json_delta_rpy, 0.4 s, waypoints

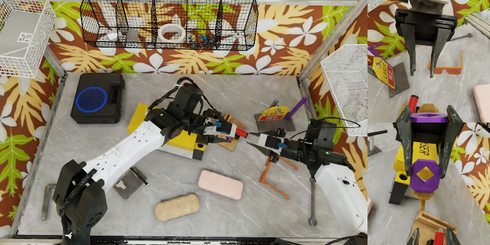R 335 -223 202, 42 84 -34, 86 -27 43, 30. L 337 -146 227, -12 -91 -39, -91 25 -32, 38. Camera 66 -2 834, 46 -1 -89, 1 -100 1

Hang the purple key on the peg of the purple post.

{"right": {"position": {"x": 2.8, "y": 14.2, "z": -5.4}, "rotation": {"roll": 1.0, "pitch": 1.9, "yaw": 0.1}}, "left": {"position": {"x": -5.7, "y": 0.2, "z": 16.9}, "rotation": {"roll": -3.5, "pitch": -1.2, "yaw": -3.5}, "grip": 0.00}}
